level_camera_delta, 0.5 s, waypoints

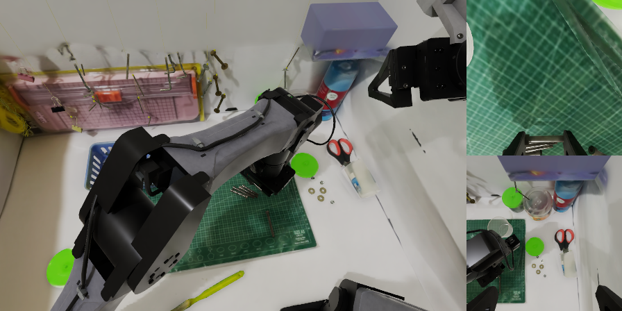R 262 249 276, -9 84 54, 99 0 16, 92. L 93 534 247, -1 100 0, 74 1 -67, 35. Camera 558, 5 85 52, 100 -6 0

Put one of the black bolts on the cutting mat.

R500500500500500500501 L497481498500500501489
